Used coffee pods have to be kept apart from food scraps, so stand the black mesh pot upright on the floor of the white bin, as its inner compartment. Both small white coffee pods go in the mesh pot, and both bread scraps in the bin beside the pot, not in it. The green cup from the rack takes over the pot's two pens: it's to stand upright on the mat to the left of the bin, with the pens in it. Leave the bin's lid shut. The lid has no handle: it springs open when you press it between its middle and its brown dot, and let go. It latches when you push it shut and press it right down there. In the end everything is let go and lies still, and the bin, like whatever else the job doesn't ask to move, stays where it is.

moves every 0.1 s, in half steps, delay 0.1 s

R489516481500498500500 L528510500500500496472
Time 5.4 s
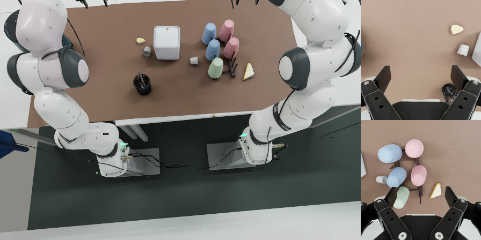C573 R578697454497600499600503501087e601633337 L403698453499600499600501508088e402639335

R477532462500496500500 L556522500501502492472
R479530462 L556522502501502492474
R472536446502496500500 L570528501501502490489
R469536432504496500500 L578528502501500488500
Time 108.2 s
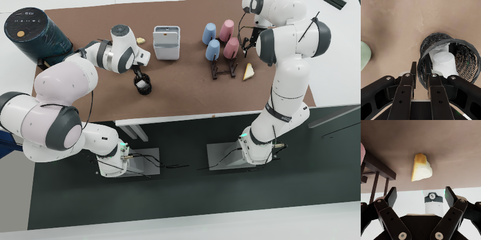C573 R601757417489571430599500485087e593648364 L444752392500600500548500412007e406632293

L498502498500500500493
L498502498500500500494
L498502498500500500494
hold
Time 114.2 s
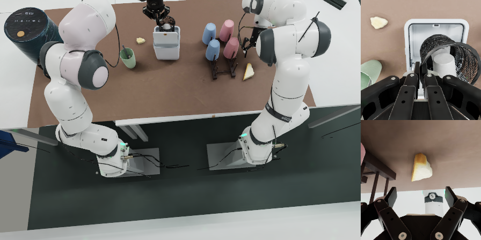C573 R601757417489571430599500485087e593648364 L473719448501600499600499498006e417645342

hold
hold
hold
hold
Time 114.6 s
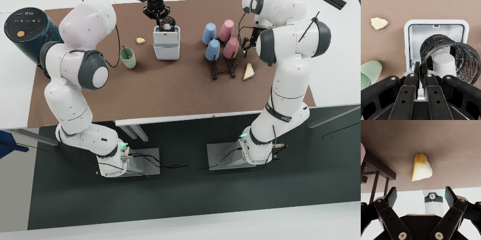C573 R601757417489571430599500485087e593648364 L473719448500600500600500498006e417645342

hold
L500524500
L500546500
L502574498
L502594498
L502574500
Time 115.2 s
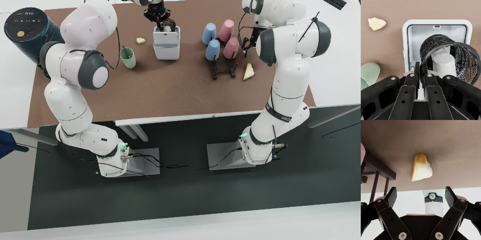C573 R601757417489571430599500485087e593648364 L474726448500600500600500498006e417645342

L504578502
L506576506
L506564506
L506564504
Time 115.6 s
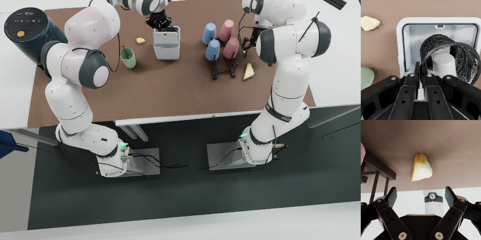C573 R601757417489571430599500485087e593648364 L474737447500600500600500498006e418646344

L506558504
L508554503
L506550502
L506538502
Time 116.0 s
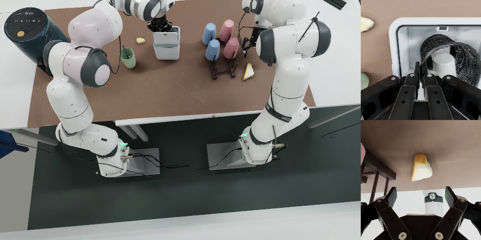C573 R601757417489571430599500485087e593648364 L475744447500600500600500498006e418647345

L504532502
L502528502
L502530502
L502532502
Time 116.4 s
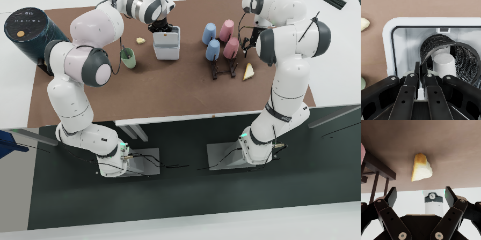C573 R601757417489571430599500485087e593648364 L475747447500600500600500498006e418647346

L502534502
L502532502
L502526502
L502520502
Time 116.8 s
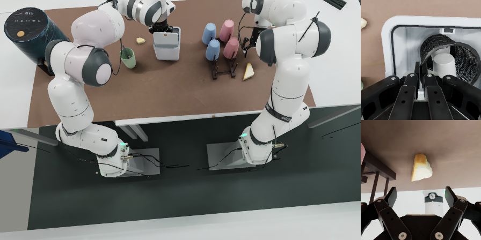C573 R601757417489571430599500485087e593648364 L475749447500600500600500498006e418648347

L502516502
L502514502
L500512504
L500510504
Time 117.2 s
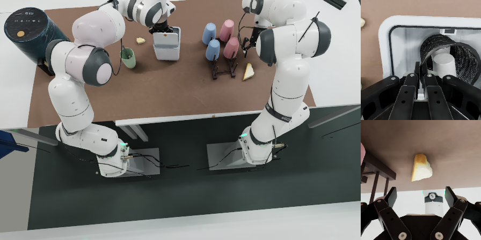C573 R601757417489571430599500485087e593648364 L476751447500600500600500498006e419648347

L500504504
L500502504
L500502504
R500500500500500500485 L500502504498500500514
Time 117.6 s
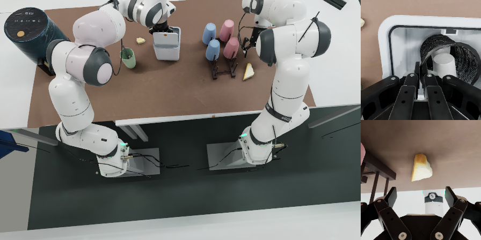C573 R601757417489571430599500485087e593648364 L476751447500600500600500498006e419648347

R500500500500500500485 L500502504498500500510
R500500500500500500486 L500502502498500500510
hold
L502494500
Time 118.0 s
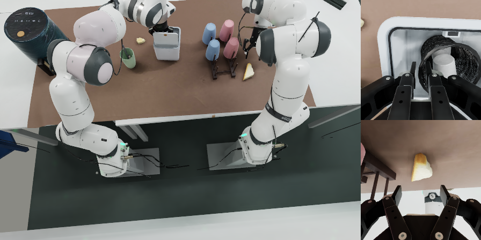C573 R601757417489571430599500485072e593648364 L475752447500600499600500498016e419649348

L502492500
L500492498
L500494498
L500498496
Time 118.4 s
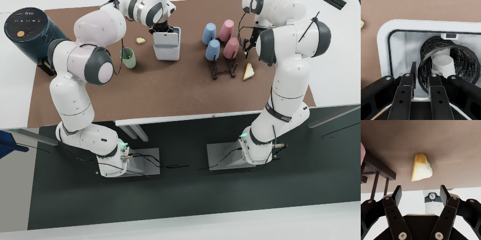C573 R601757417489571430599500485072e593648364 L476752448500600499600500498016e419649348

L498498496
R500518496 L500474500
R499536492 L500448504
R499552490 L495420510500506498500
R499562490 L489404511502510494500
